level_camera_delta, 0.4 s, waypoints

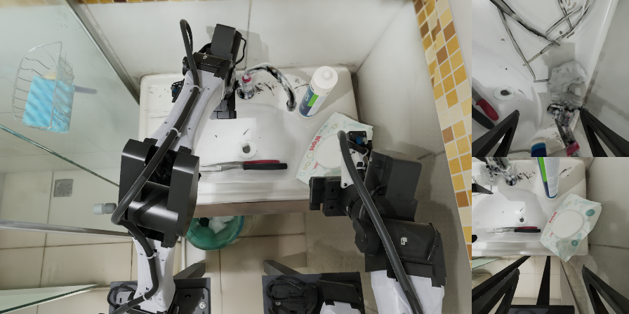R 204 606 110, -3 88 48, 100 1 4, 90. L -21 721 356, 7 95 30, -4 -30 95, 88. Camera 769, 1 97 26, 100 -1 0

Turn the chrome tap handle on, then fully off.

R500500500500500500499 L502518503498500500500
